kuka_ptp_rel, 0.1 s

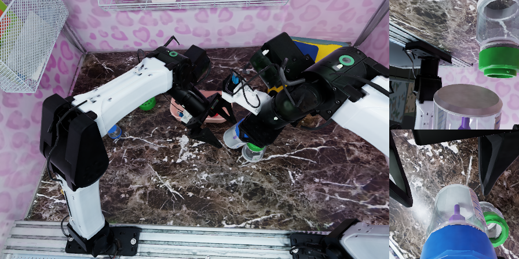R joints 37 84 85 -71 -9 -13, 239 -90 231, 16 33 -93, 79 -61 -8, 52. L joints -34 118 101 -70 52 -98, 260 -34 173, -42 -67 -61, 87 -48 -7, 81. Camera -4 -8 699, 46 9 -88, 4 -100 -8

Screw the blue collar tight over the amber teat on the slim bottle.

R: GRIP(11.0)
L: PTP_REL {A1 -0.52, A2 -0.10, A3 -0.84, A4 1.33, A5 -0.09, A6 -0.91}
L: GRIP(82.0)
